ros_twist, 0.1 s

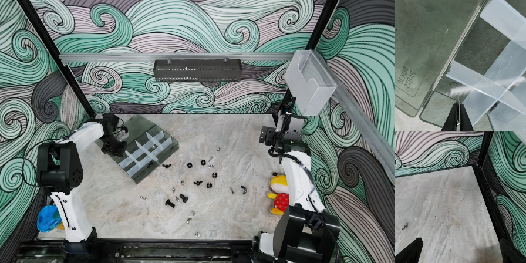R 400 -400 245, 76 -15 -64, -20 -98 0, 92. L 412 304 65, 8 -3 -100, -19 -98 1, 4. Camera -109 -85 866, 64 1 -76, 1 -100 -1

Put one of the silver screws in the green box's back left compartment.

right_twist: {linear: {x: 0.000, y: 0.000, z: 0.000}, angular: {x: 0.00, y: 0.00, z: 0.00}}
right_gripper: {position: 0.092}
left_twist: {linear: {x: -0.004, y: -0.001, z: -0.038}, angular: {x: 0.00, y: 0.00, z: 0.00}}
left_gripper: {position: 0.000}
